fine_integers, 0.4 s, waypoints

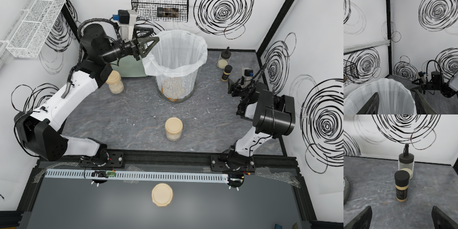R 400 -345 131, 96 18 -22, 18 -98 -1, 80. L 324 52 447, 45 -89 10, -89 -45 3, 49. Camera -199 -24 863, 47 1 -88, 3 -100 1
40039,-34491,13121,-23576,-2062,-18807,7956,32414,5245,44725,14597,-8666,15895,4910

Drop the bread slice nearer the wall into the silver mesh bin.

done
